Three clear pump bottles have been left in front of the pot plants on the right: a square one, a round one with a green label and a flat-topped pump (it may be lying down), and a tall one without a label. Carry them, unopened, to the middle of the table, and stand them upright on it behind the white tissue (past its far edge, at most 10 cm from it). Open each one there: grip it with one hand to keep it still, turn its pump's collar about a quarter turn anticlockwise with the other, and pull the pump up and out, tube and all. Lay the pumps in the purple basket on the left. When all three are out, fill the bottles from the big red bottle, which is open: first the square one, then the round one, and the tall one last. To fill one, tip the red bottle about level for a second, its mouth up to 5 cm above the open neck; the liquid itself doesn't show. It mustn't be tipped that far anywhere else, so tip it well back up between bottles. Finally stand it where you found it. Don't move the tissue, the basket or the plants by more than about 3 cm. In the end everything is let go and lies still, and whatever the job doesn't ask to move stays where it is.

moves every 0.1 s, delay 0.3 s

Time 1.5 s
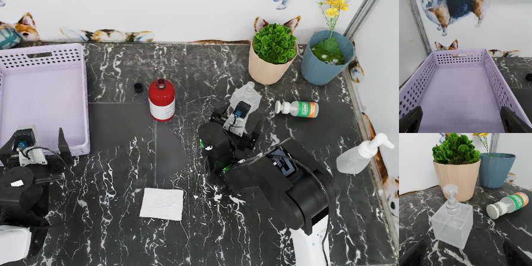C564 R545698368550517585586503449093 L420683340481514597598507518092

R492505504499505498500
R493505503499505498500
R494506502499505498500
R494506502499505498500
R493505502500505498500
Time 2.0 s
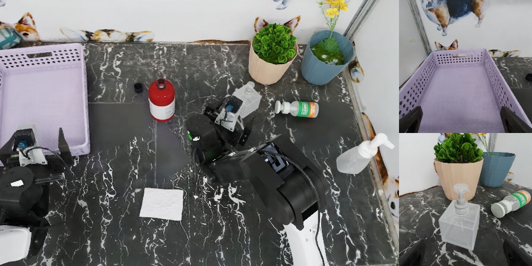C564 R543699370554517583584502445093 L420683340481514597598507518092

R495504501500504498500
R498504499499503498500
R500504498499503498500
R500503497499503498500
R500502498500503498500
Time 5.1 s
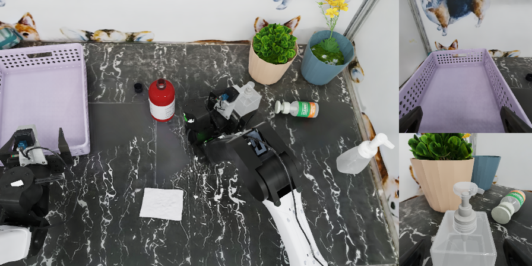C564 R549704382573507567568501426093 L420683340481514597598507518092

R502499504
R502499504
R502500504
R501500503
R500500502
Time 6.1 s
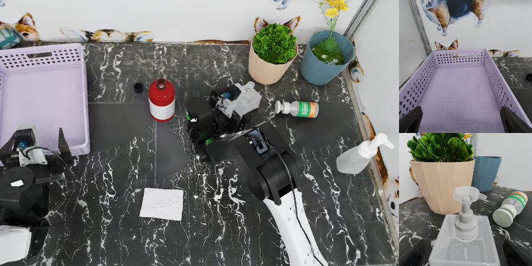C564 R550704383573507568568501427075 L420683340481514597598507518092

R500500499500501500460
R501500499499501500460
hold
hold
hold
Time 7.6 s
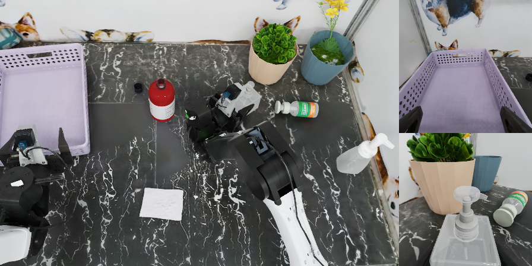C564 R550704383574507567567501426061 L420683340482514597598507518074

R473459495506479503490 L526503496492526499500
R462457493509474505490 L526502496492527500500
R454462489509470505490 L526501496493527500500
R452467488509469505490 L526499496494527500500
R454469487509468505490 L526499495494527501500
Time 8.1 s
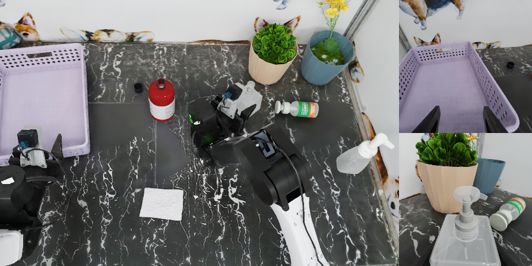C564 R547700379564510576577495436061 L426686338505523597600506494050

R455469487509468506490 L526498495494527501500
R454467486510468506490 L525497494494527502500
R453466486511468507490 L524497493494527502500
R451466485511467507490 L524499492494526502500
R451466484510467507490 L523500491494526502500
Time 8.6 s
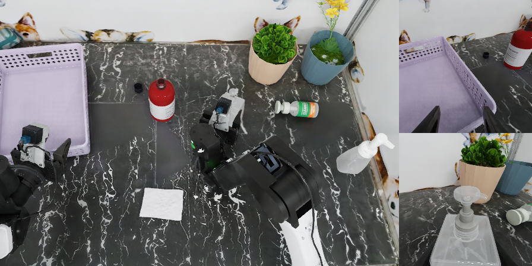C564 R535699371536513592593494465061 L432686338528530591595504469050

R451466483510467507490 L523503490494526502500
R450465482511467507490 L521505490493526503500
R450466480511466507490 L521505489493526503500
R450466479511466507490 L521504488493526503500
R450465478511466507490 L521504487493526503500
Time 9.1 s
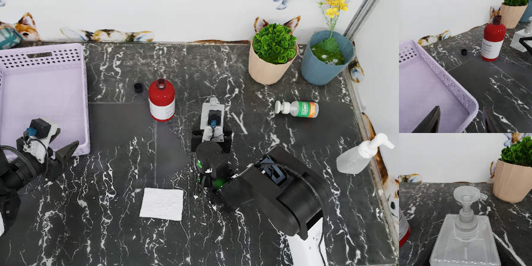C564 R522698362501516599600497500061 L438685337551537578583505444050

R450464478512466507490 L520506486493526503500
R450465477512466507490 L520506485493526503500
R450466475511465507490 L520505484493526503500
R451466474511465508490 L520505483493525503500
R452466474512465508490 L521504483494525503500
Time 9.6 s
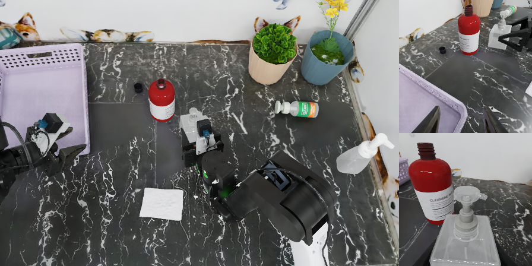C564 R508700353462519591592500538061 L443686337568547556562505421050

R453467474512466508490 L522504481494526502500
R455470474512466508490 L522503481493526502500
R455473475512466508490 L521502482493526502500
R455475476512466507490 L521501481493526502500
R456480476511466507490 L520502481493525502500
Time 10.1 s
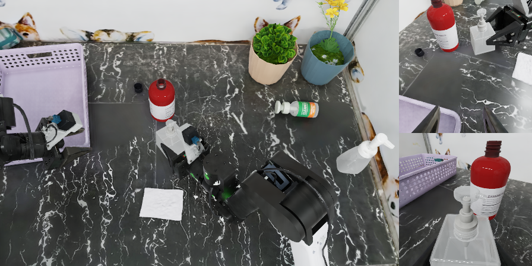C564 R494700344431519570572505570061 L448689336576556534537506407050

R458484475510467506490 L519503480493524503500
R459490475510468506490 L517505480493524504500
R463494477509469505490 L515505480493523505500
R472493482509476505490 L511503482493517503500
R477494486509481505490 L510502483493515503500
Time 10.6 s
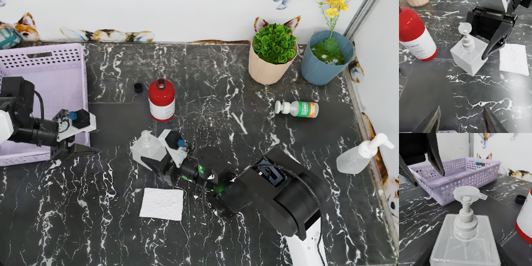C564 R480699336410514540542508590061 L455690336578561510508506400050

R480495490510485505490 L510501486494513502500
R481497493510487505490 L511501489494513502500
R485494494510490505490 L509501488494509501500
R489493495509492505490 L506501487493507501500
R492496495508494504490 L505500488493505500500
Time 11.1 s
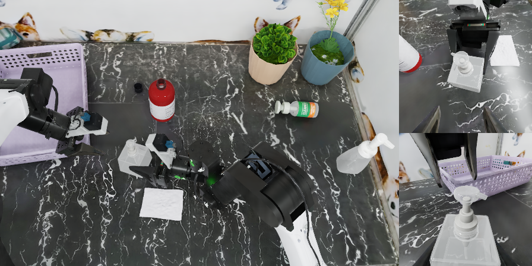C564 R472703332403513522523509597061 L459691336575566495488506401050

R492499495508495504490 L505499490493505500500
R493501496508495504490 L506500490493505500500
R493504496507496504490 L507500489493505500500
R494506496506496503490 L506500489493505500500
R495505495505497502490 L505499489493504500500
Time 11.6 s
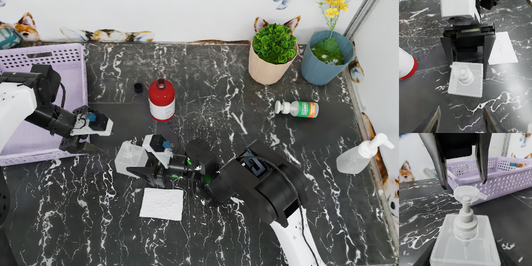C564 R471703332402511519519507598061 L460692336573568490482506402050

R496505495504497501490 L504499489493503499500
R496505495504497501490 L503499489493502499500
R496504495504497501490 L503499489493501499500
R496504495504497501490 L503499489493501499500
R496504495504497501490 L503498490494501499500
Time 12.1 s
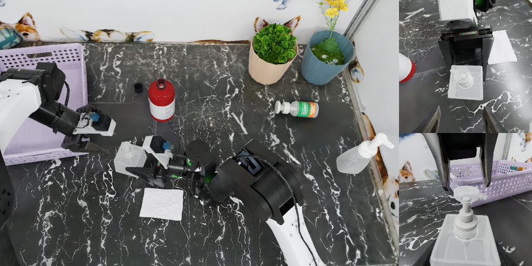C564 R470703332402508518519505598061 L461692336572568488478506403050

R496504495503497500490 L502498493495500499500
R497503495 L501498496497500499500
R498503496 L501498498
R499503496
R499503497
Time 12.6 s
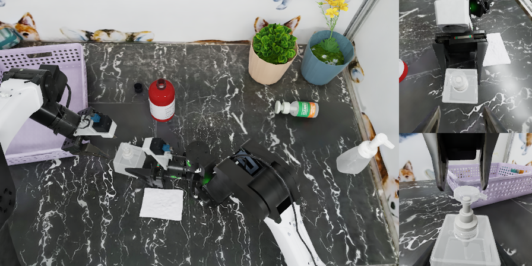C564 R470704332402507517518502598061 L461692333572568484477501403050

R500503498
R500502499
R500502499
R500502499
R500502500
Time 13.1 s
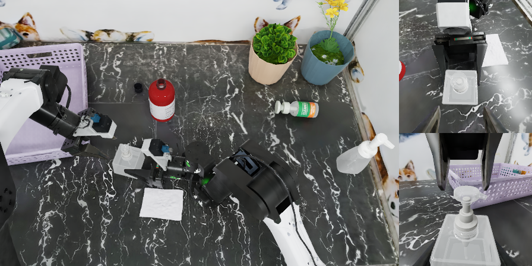C564 R469704331402506516516501599061 L461692333572568483477500403050

R500502500
R500502500
R500502500
R500502500
R500502500
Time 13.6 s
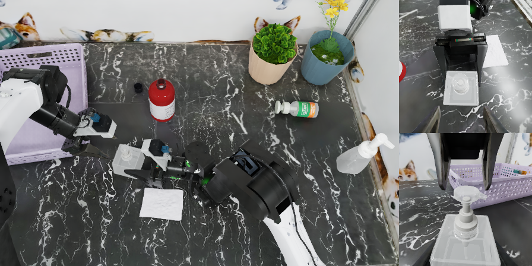C564 R469704331401506516516501599061 L461691333572567483477500403050

R500502500
L505505503502499500500
L511510505
R500501500 L515514502
L516517497
L513517495
L510514497
L508510498499498500500
R500499501 L507508497
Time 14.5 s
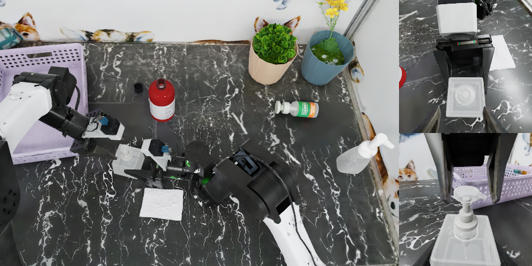C564 R469704331401507516516501599061 L466695333572567484476502403050

L507508496
L507508495498499500500
L507508495
L505506496
L502505496
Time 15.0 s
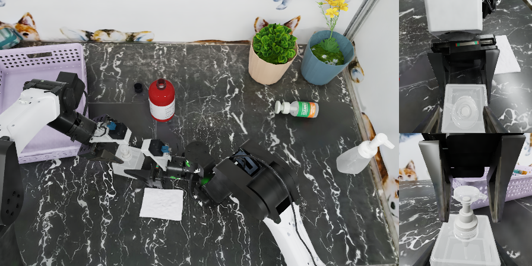C564 R469704331401507516516501599061 L469698333572567484476502403050

L501503497
L500503497
L500503496
L500503496
L500502497
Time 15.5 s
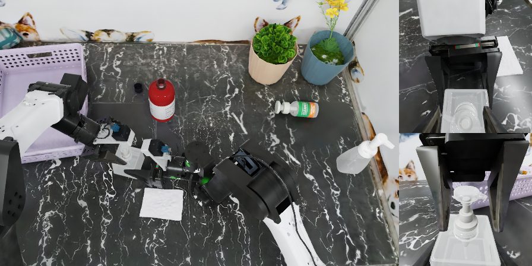C564 R469704331401507516516501599061 L471699332572567484476502403050

hold
hold
L499500499500500501460
L499500499500500501460
L499500500501501501468
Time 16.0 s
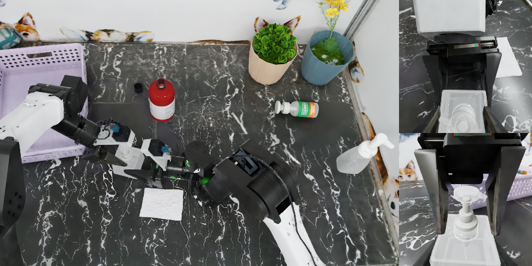C564 R469704331401507516516501599061 L471700332573566483478500403050

L499500501501500501477
L499500500501500501477
L499500500501500501477
hold
hold
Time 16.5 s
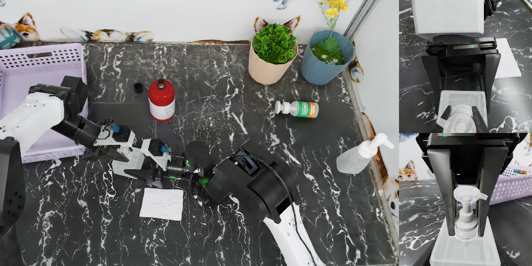C564 R469704331401507516516501599061 L471700331573566483478500403023

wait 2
L499500501497494501490
L499500501495488502490
L499501501494480502490
L498501502493475502490
L498502504494471502490
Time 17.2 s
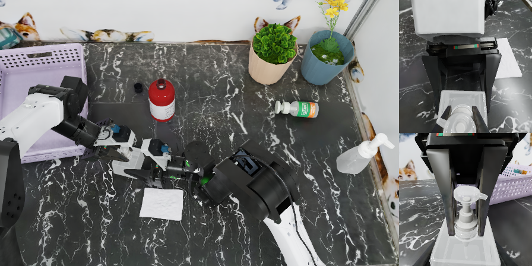C564 R469704331401507516516501599061 L471700331573566486481500402023

R501499503 L498503507495469501490
R502499504 L498503509496468501490
R502499504 L497503510496468501490
R502499504 L496503511497467501490
R502500504 L496503512497467501490
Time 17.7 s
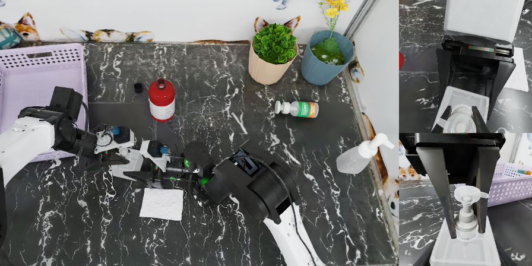C564 R469704330401507513513501599061 L470700330574567505508498400023

R502500503 L495503512498467500490
R501501503 L494503513499467500490
R501501502 L493503512499466500490
R501500502 L492503512500466500490
R501500502 L491502512500466500490
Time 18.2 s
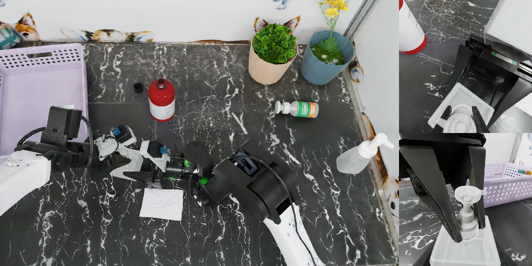C564 R469704329401507513513501599061 L470700331566568531543499410023

L490501512501466499490
L490501511501465499490
L489500511501465499490
L490499510501465499490
L490498509502465498490
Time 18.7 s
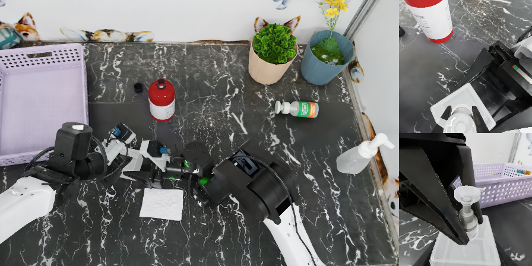C564 R469704330401507514514501599061 L470700332548568555575500434023

L493497508503467497490
L495496507503469497490
L499495506503478496490
L503495505502487496490
L504492506502493496490
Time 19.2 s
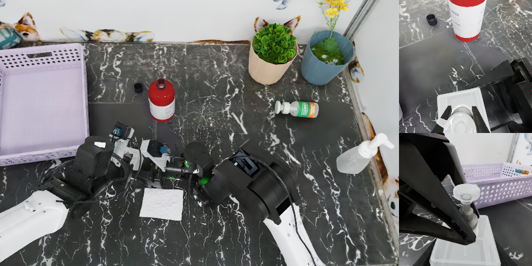C564 R469704330401507515515501599061 L469699333525566571594502465023

L506489507503497496490
L506485507503498497490
L506481507502499497490
L505473505501500498490
L504466504500500499490
